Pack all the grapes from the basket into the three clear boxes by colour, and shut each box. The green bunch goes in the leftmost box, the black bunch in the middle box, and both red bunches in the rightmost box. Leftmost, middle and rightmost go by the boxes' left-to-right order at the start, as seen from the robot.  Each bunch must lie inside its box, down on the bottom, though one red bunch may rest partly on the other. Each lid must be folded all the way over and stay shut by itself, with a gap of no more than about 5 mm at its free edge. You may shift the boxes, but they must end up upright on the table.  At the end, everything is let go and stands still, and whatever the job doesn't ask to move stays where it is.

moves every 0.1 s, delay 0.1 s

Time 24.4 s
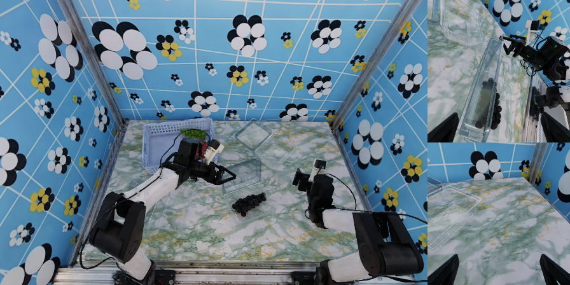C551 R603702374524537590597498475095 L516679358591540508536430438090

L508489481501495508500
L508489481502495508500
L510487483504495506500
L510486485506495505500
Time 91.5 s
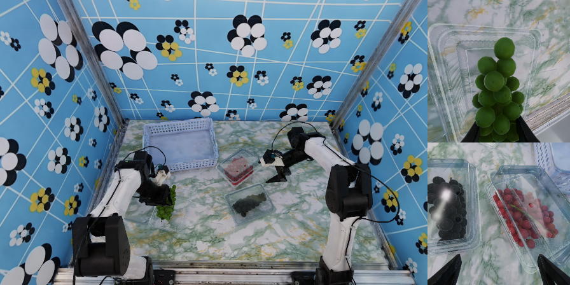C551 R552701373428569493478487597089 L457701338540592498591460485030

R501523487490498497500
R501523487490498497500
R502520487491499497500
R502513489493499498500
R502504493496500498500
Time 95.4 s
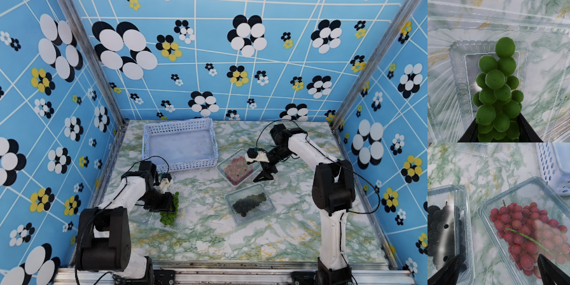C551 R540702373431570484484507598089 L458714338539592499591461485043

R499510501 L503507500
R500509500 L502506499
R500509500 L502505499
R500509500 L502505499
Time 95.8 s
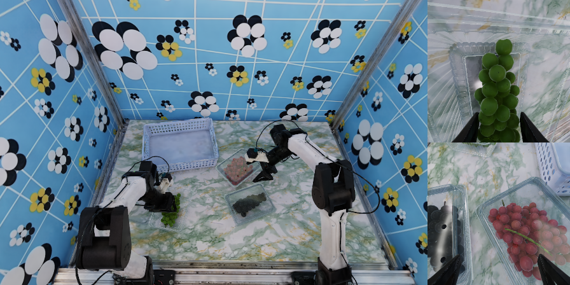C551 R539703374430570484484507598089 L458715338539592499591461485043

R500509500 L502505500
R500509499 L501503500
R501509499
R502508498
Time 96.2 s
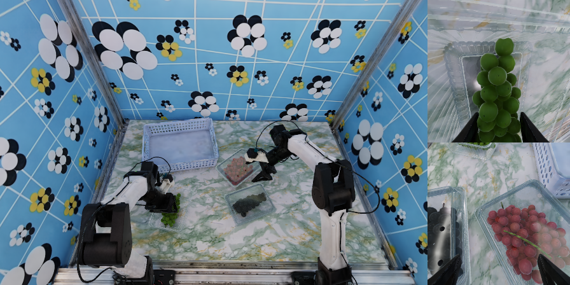C551 R538703374428568484484506599089 L459716338539592497591461485043

R502508498498501497500
R502508498498501497500
R503508498498501497500
R504507499498501497500
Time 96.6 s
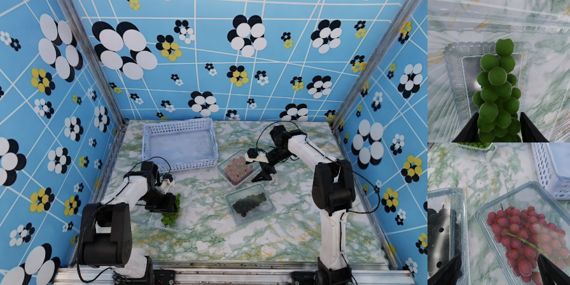C551 R538703374427567485484506599089 L459716338539592497591461485043

R504507498498501496500
R504507498498500496500
R504507499498500496500
R504507499498501496500
R506496499498501496500 L497486501
R508485500498500496500 L494471502
R507474497498500496500 L491459502500499499500
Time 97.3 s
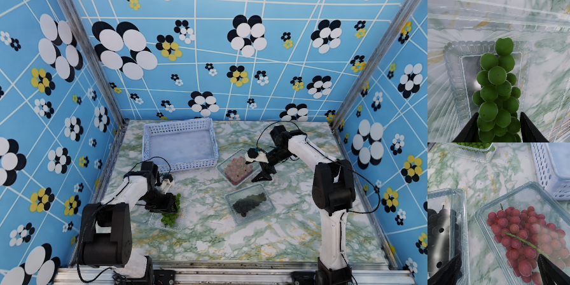C551 R538703374427567484484506599089 L459715338539592496591461485043

R506465493499499496500 L489452500501498498500
R502459487501498498505 L484453493500495495540
R497453483503498500505 L482455488498493492540
R496457487505498502500 L481457486498490487529
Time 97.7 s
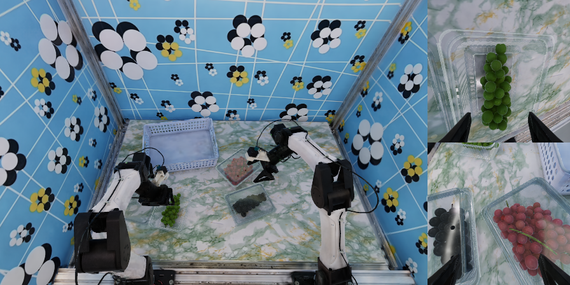C551 R540701372431569480485513598093 L454703340540592500591460488071

R495458492507498503500 L481458486499488484508
R496464495507498503500 L481461486502486481500
R496469497506499503500 L482463486504485480500
R497470498506499503500 L483470488507484480500
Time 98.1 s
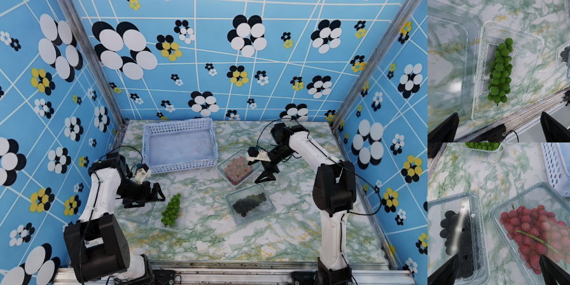C551 R540698369432570479484514598094 L445693337551586506586449504089

R496470499507499503500 L485476491509484480500
R496472500507499503500 L485482493511484481500
R497476501506499503500 L485487493512483482500
R498486502504499502500 L486489494514483483500
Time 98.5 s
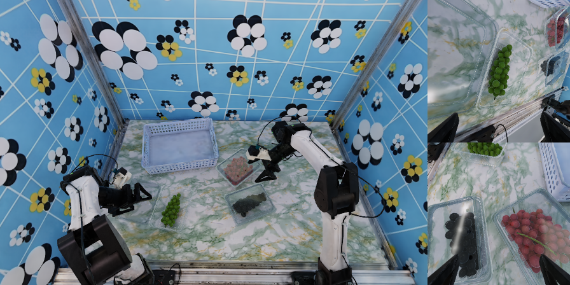C551 R539691369431570482483509598094 L435689334562575525572434520089

R499496501 L485488496515483485500
R499502500 L484489498517482487500
R499503500 L482491499517482488500
R499503501 L480497500518481489500
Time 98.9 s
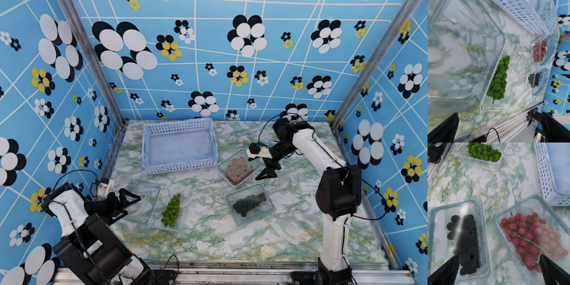C551 R539689369431570482483508598094 L428689332563563545558423527089

R499503501 L477502503520480491500
R499503501 L475511503520479493500
R499503501 L475515504520479495500
R499503501 L480509505517485498500
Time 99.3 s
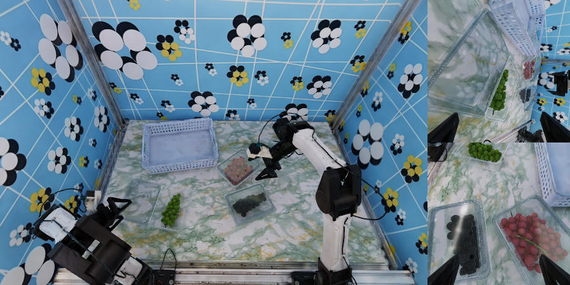C551 R539689369431570482483508598094 L422693330557552563545415528089

R499503501 L482508507516487500500
R500503501 L484507507514489501500
R500503501 L486510505513488499500
R500503501 L488506504511490499500
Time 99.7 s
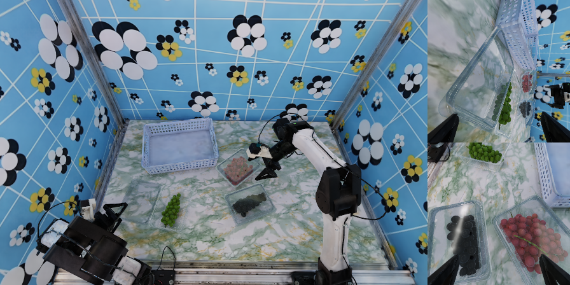C551 R539690369430569482483508598094 L417699330548543576540412525089

L491504506509493499500
L493502507507495500500
L496502508506496499500
L498502508506496499500
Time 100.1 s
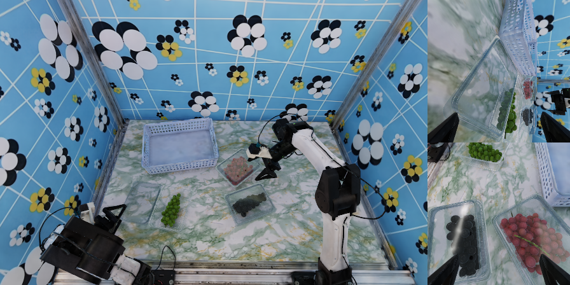C551 R539690369430569482483509598094 L415702331544540580539411523089

L498502507505496498500
L499503507505497498500
L499500507505497498500
L499498506505498498500
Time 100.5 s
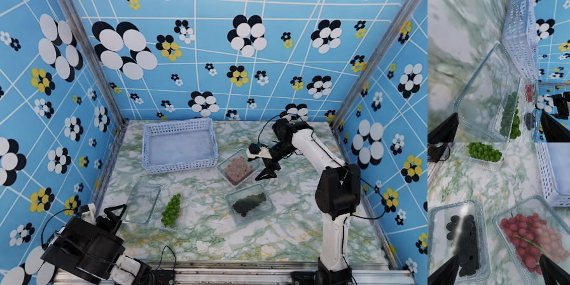C551 R539690369430569482483509598094 L415705332542540582539411523089

L499495504505498498500
L499494504504499498500
L500494503504499498500
L501494503504499498500
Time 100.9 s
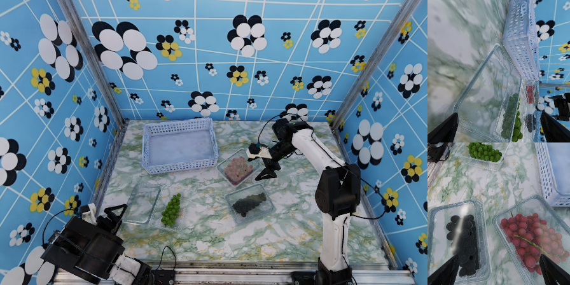C551 R539690369430569482483509598094 L415705332541539582539411523089

L501495502504499498500
L501496502
L501498501
hold
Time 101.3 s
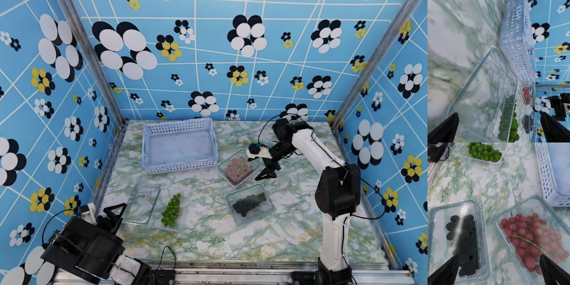C551 R539690369430569482483508598094 L415703333541535584537409520089

hold
hold
hold
L502497495496497494500
L504494491493493488500
